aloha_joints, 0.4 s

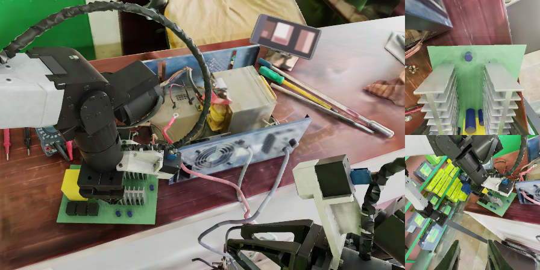R joints 120 64 48 -37 64 84, 6 -109 238, 64 68 -36, 46 -71 -53, 34. L joints -62 121 97 -60 1 43, 201 22 68, 3 -9 -100, -96 26 -6, 68. Camera -81 3 573, 55 -25 -80, -26 -96 12
[-1.078, 2.112, 1.690, -1.051, 0.009, 0.755, 0.73, 2.101, 1.123, 0.842, -0.644, 1.113, 1.471, 0.37]

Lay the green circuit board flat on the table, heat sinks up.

[-1.076, 2.126, 1.630, -1.101, -0.001, 0.875, 0.62, 2.101, 1.123, 0.842, -0.644, 1.113, 1.471, 0.37]
